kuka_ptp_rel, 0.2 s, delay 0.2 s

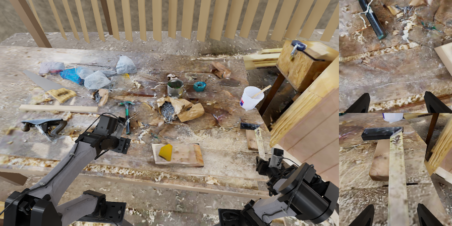R joints -50 88 13 37 -38 -25, 272 -463 45, 87 -7 -49, -10 -99 -3, 62. L joints -11 64 47 -43 2 2, 269 258 136, 46 -11 -88, -23 -97 0, 78. Camera -104 24 852, 62 1 -78, 5 -100 2

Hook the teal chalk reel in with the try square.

R: PTP_REL {A1 -0.14, A2 3.23, A3 -0.44, A4 3.89, A5 -0.32, A6 0.23}
R: GRIP(61.6)
L: GRIP(78.6)
